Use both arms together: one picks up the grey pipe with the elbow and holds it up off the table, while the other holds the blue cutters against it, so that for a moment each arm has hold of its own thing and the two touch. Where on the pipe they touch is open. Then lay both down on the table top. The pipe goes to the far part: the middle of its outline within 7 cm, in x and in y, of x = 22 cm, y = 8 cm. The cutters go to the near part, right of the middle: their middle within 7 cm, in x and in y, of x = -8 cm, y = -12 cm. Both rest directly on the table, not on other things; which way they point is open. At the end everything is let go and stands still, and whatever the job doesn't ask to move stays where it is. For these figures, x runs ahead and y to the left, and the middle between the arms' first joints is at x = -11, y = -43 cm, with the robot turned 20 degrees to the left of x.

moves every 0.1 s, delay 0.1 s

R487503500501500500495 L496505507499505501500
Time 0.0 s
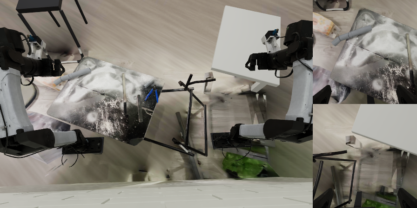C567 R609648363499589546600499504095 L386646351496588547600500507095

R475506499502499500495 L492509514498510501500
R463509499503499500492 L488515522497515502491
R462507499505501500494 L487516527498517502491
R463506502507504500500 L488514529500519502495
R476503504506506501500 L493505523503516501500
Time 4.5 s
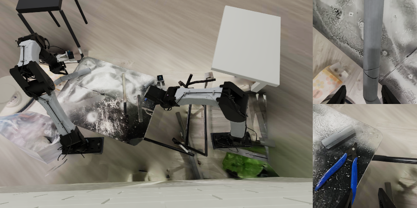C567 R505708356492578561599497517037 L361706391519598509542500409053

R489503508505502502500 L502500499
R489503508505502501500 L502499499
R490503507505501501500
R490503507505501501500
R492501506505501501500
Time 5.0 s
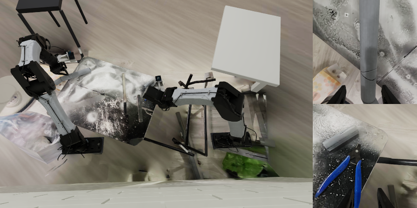C567 R502711357491578563599498517036 L362707390520598507541498409053

R494499505505501501500
R494497505505501501500
R495496505504501501500
R496497504504501500500
R497497504504501500500
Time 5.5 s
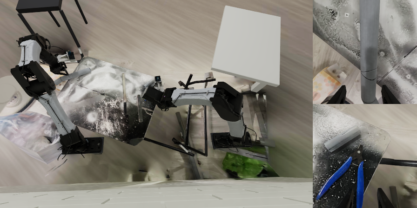C567 R501712357491577563599498516036 L362707390520598507541498409053

R497498504503501500500
R498498503
R499499502
hold
hold
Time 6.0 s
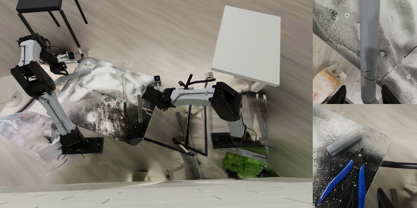C567 R500711358491575566599498516036 L362707390520598507541498409053

hold
hold
R497511501 L505508500
R495520501 L509515499
R494525502 L512521498
R495517501 L508512499
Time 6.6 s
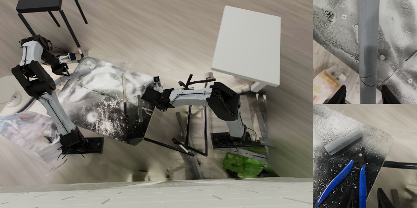C567 R500715359492575566599497516036 L364710390521598505539496408053

R497508501 L503505503503498502500
R498503501 L500503503504498502500
R499503500 L500505500503498501500
R500505499 L500502500503498501500
R502506499 L500498502503498501500
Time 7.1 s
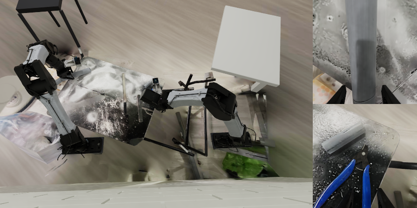C567 R498718359491575566599498516036 L366717389521598504539496408053

R503507498 L500497502503498501500
R503508498 L500499500502499501500
R504508498 L500499499
R504508498 L500499499
R505507498 L500499499
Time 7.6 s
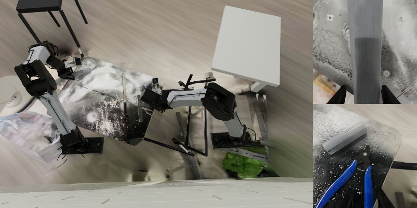C567 R498718359490574566599499516036 L366719390521598506539498408053

R505506498 L501499498
R505506498 L501499497
R505506497 L501498496
R505506498 L501498496
R504505498 L501498496
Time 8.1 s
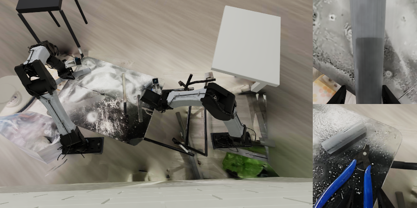C567 R498719359490574566599499516036 L365719391520598507539498408053

R503504498 L501498496
R503504498 L501498496
R503504498 L501498496
R503504498 L501498497
R503504498 L501498497
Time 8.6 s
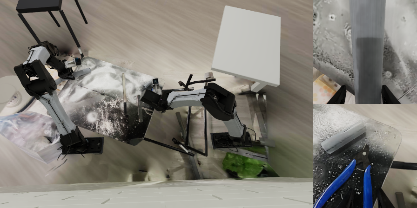C567 R498719359490574567599499515036 L365719390520598508539499408053

R503504498 L501498497
R503503498 L501498497
R503504498 L501498498
R503504498
R503504498
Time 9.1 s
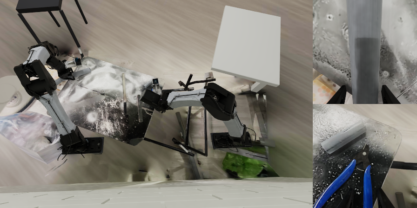C567 R498719359490574567599499515036 L366719390521598507540498408053

R503503498
R503504498 L499499502
R503504498 L499499502
R503504498 L498499502
R503504498 L498499502
R503504498 L499499502
R503504498 L498500502
R503504498 L498500502
R503504498 L498499502
R503503498 L498499502
R503504498499500499464 L499500502501500501465
R503504498499500499464 L499499502501500501465
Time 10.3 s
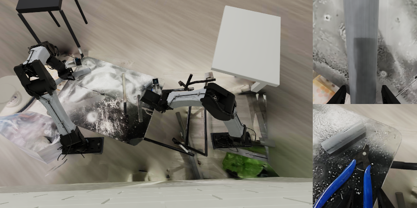C567 R498719359490574567599499515025 L366719389521598506540497408044

R503503498498499499486 L499500502501500501482
R503503498498499499489 L499500501501500501488
R503503498498499499489 L499500500500500501488
R502503497498499499489 L500500500500500500488
R500485497 L501489499
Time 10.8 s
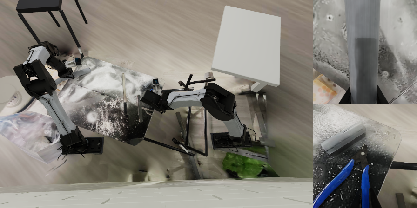C567 R498719359490573568599499515012 L366719390520598507540498408031

R499467497497499499490 L502479498
R493452496 L509463495
R486437497 L515450494
R474431499502497505490 L525452489
R467432498504493507490 L532461484500501499490
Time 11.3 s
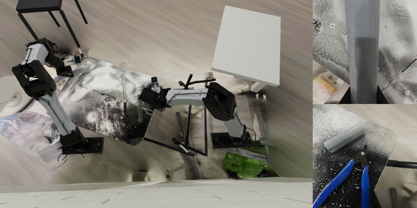C567 R497713359494576564598494516012 L369710389520598507539499408031

R465438496504490506490 L537473479
R462445496504487505490 L539487475497501497490
R458448497505485506490 L539494475497501497490
R456456497505484505490 L539495477498501497490
R468471497504488503490 L526496489
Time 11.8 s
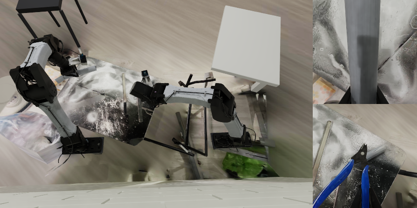C567 R485696357482574565596498528012 L384700380520598506535498406031

R465476498503487502490 L527496491502500498490
R462476498504486503490 L530498489502500497490
R452470499505484505490 L537499483501501497490
R462471498504487506490 L529497491501500497490
R459473499504486506490 L529498492501500496490
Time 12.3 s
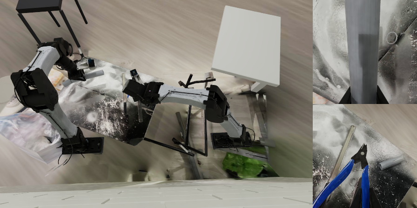C567 R472693356473573563590497543012 L396699373521598505531498405031

R456476500504485506490 L530500490501500496490
R449477501505484507490 L534502485500501496490
R451484502505482506490 L535500487501501496490
R456487502505482506490 L529499492501501495490
R461488503505483506490 L522500495501499495490
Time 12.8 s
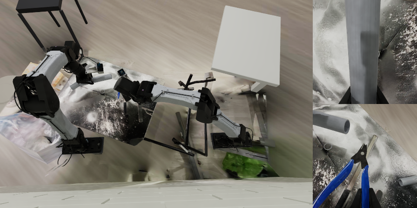C567 R458693356461571558582497558012 L408698368522598505527499404031

R466483505505486508490 L516501497500499496490
R470481507505488510490 L510501499500498496490
R474478509505489511490 L508500501500499497490
R477478511505490511490 L505500502500499497490
R480482512505492511490 L505500501500499497490
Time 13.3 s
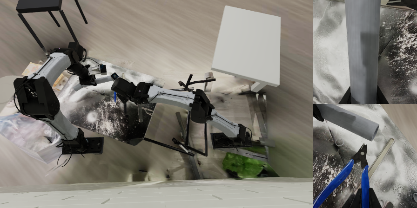C567 R451697355453571552571496570012 L412698366523597505527499404031

R482485510504493509490 L504500501500499497490
R483484509504494509490 L504501501500499497490
R482481509504496510490 L504501501500499497490
R483482510504497510490 L503501501
R485483509503498509490
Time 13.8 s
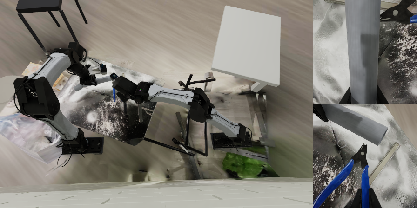C567 R449699357449570549566496575012 L413698366524597506527499404031

R487482508503499509490
R488480507503499509490
R488477507503499509490
R488477507503499509490
R488476507503499509490
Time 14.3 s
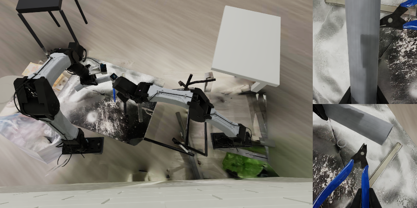C567 R448701357448570549566496575012 L413698366525597506528499404031

R489477507503500508490
R491479505503500507490
R493483503502500505490
R494486501502500505490
R494487500502500504490
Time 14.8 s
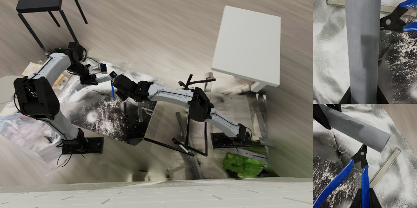C567 R447699359446568550566498575012 L413698367526596507528499404031

R494487500502500504490
R494487501502500504490
R495487502502500504490
R495487502502500504490
R496488502502500504490 L499501498
R496488502502500504490 L499501498
R496488502501500504490 L499501498
R496488502501500504490 L499501498
R496489502501500504490 L499501498
R496489501501500504490
R496489501501500504490
R496489501501500504490
R496490501501500503490
R493490490501497502490 L496501509499502501490
R489491478500493501490 L493501519499503502490
R486494464499490499490 L490503531499503502490
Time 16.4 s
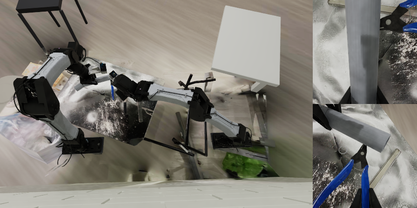C567 R446698359444566550566498575012 L413697368526596507528500404031

R485501450497486496490 L489507539499504502490
R497524442494486487490 L488503541500504502490
R506548443492486479490 L486500543502504502490
R516560461492491476490 L490498529503504501490
R518565464492491474490 L489501528502504501490
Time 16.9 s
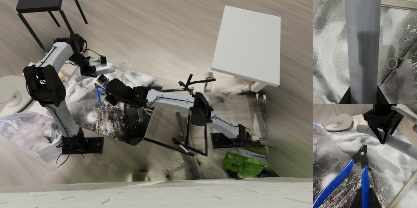C567 R433682344427553543553505584012 L409700382524597504525498403031

R523570474493494473490 L492500517501503501490
R525572481493496473490 L494499516502503500490
R527577486493498472490 L496499507
R528577487493498472490 L497498506
R528577488493498472490 L497498508
